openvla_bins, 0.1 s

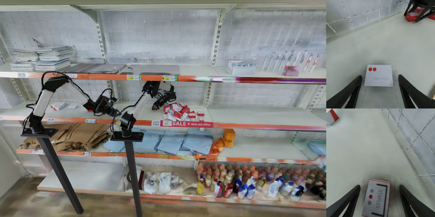R -75 -12 1358, -67 53 52, 36 -39 85, 82. L -388 31 1255, 55 19 82, 75 31 -58, 75. Camera 666, 0 -87 -49

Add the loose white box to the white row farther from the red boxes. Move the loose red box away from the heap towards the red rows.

128 128 128 128 128 128 224 128 128 128 128 128 128 207
